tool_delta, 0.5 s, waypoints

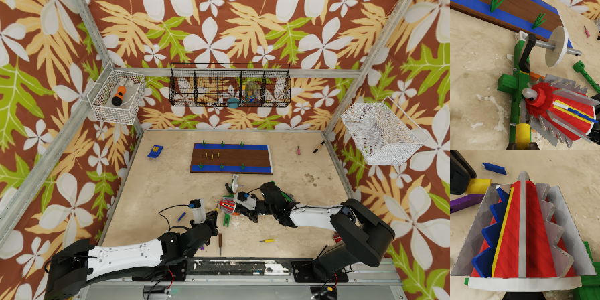R 58 804 328, -85 51 16, 19 1 98, 13. L -37 771 295, 42 43 80, 84 -52 -16, 10. Camera 874, 1 78 63, 100 -1 0

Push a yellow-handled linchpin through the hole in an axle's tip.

R501500503500500499487 L503506501498500499490
